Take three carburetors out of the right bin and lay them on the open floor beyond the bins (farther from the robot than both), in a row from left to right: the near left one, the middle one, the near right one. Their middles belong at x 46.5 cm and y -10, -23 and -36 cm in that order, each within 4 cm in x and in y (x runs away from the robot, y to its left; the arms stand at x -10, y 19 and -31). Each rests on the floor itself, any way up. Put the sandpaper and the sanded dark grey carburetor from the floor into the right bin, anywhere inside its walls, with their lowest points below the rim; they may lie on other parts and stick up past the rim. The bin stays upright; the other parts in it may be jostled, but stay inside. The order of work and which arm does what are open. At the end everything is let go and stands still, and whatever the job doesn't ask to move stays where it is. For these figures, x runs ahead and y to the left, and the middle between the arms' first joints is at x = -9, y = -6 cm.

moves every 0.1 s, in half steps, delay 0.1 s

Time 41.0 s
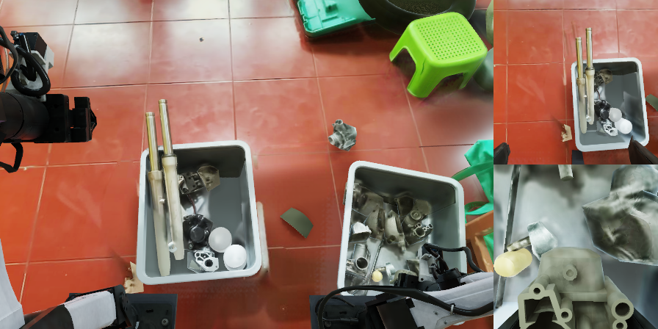C565 R606752273505597523598500479072 L425630324500587550600500500092

R500498502502500500515
R500498500500500500513
hold
hold
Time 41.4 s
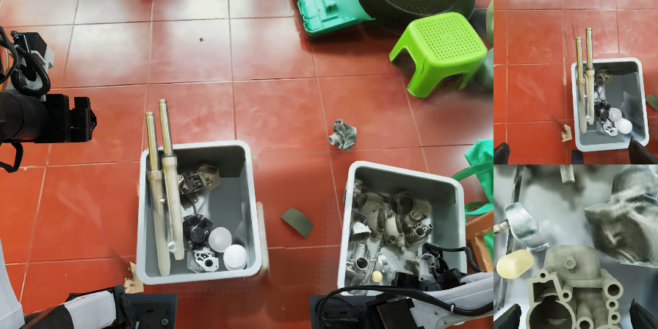C565 R606752274504597525598501479085 L425630324500587550600500500092

hold
R502464498
R502430498
R488428512496502503500
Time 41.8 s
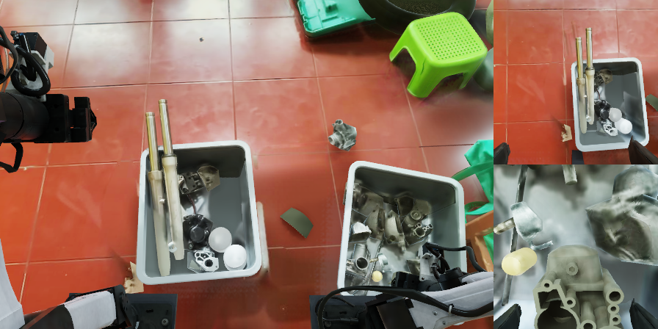C565 R605749274503597524598502479085 L425630324500587550600500500092

R466448525492504510500
R434480535486506523490
R424494541483510530490
R427506543481514530488
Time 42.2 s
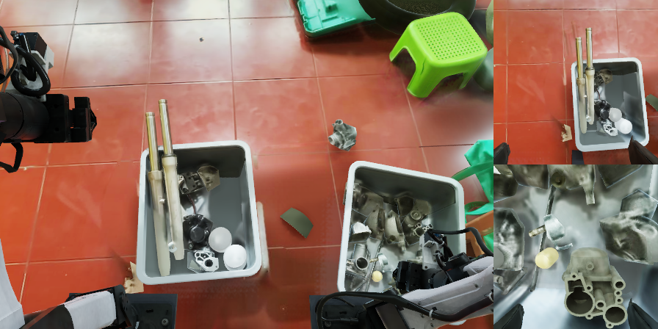C565 R600740278496598521598508482079 L425630324500587550600500500092

R440510546483516526493
R461512532487516517500
R456518523487516517495
R453520521487512517495
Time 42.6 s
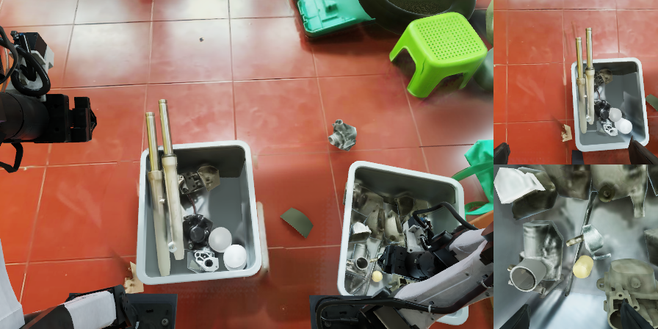C565 R591740285486598515596517478069 L425630324500587550600500500092

R452520524487510519500
R461516518491510516500
R466516515492508512500
R468516512492506512500
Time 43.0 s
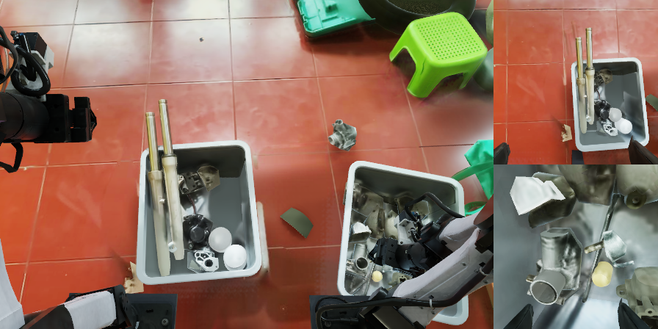C565 R585742289479597512594523474065 L425630324500587550600500500092

R471516510494504509500
R475514509494504509500
R475514507494504509500
R475514509495504507500
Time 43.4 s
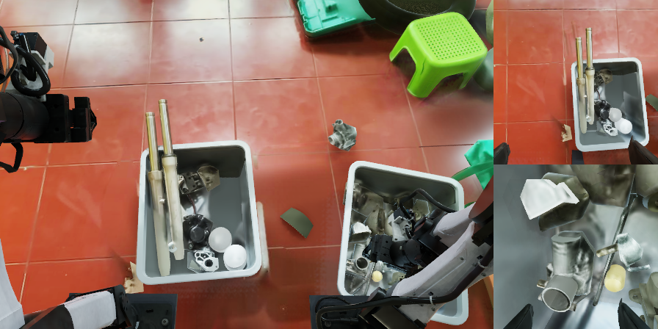C565 R582743291477597510593525473065 L425630324500587550600500500092

R475514509495504507500
R478512504495502507500
R486512503495502505500
R490510502
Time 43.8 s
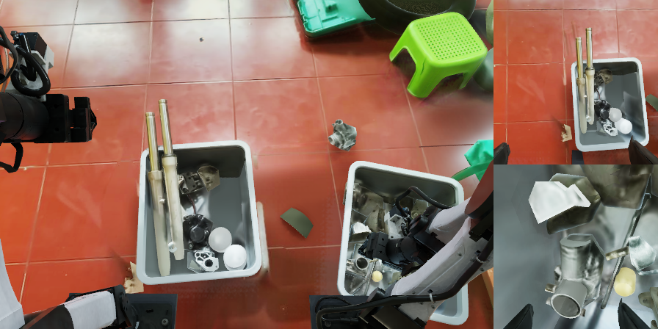C565 R580744292474596509592527472065 L425630324500587550600500500092

R490510500
R489510498
R489510496
R491506498
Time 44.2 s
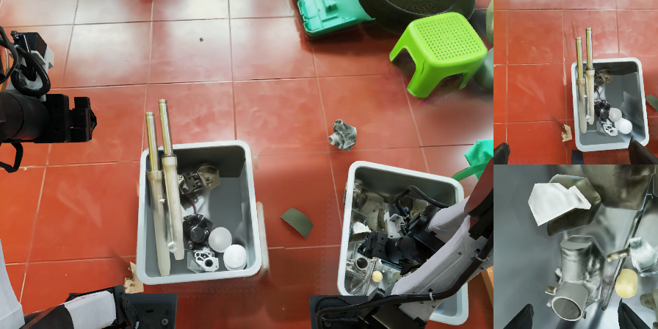C565 R580745292474596508592528471065 L425630324500587550600500500092

R496502501
hold
hold
hold
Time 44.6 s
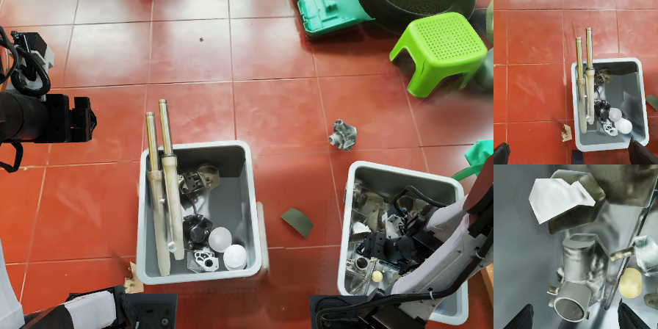C565 R579745292473596508591528471065 L425630324500587550600500500092

hold
R498520500
R494538501
R489550498
R487548496
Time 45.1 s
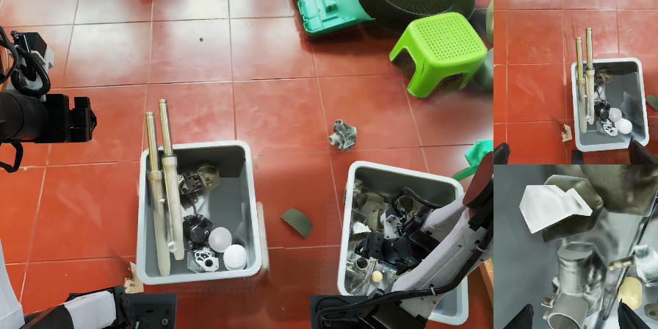C565 R579750293474596509592527472065 L425630324500587550600500500092

R491532498
R493526497
R496526499
R494526499
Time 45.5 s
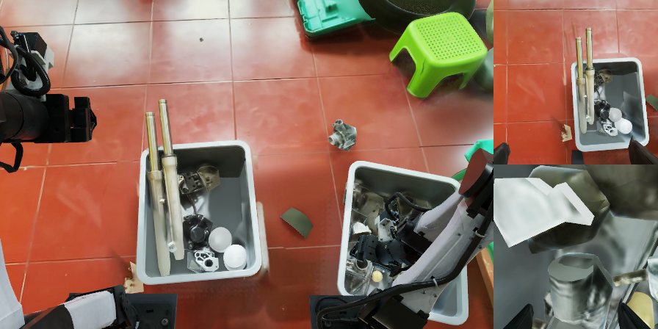C565 R578756293474596508592528471065 L425630324500587550600500500092

R493522495
R495512497
R495512497
R496512499
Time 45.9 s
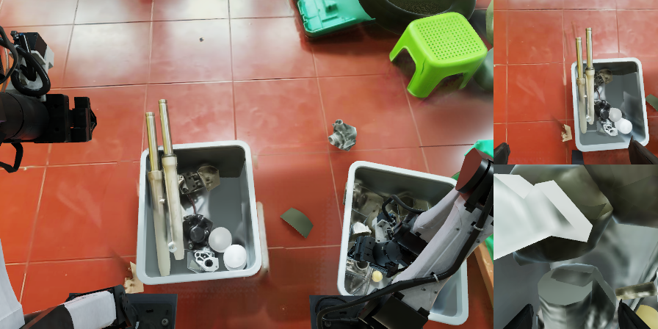C565 R577760293473596508592528471065 L425630324500587550600500500092

R495516497
R495516495
R497512494
R495506495
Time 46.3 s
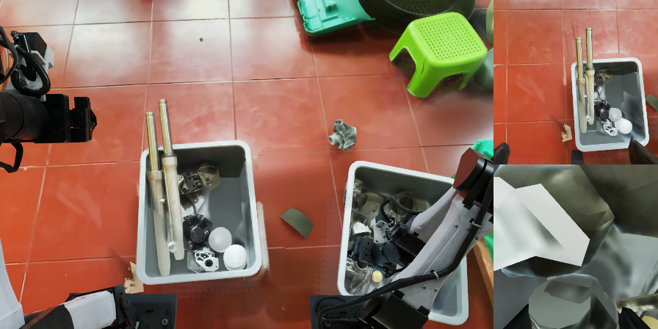C565 R577762293473596508592528471065 L425630324500587550600500500092

R497502496
hold
R497500496
R497500494
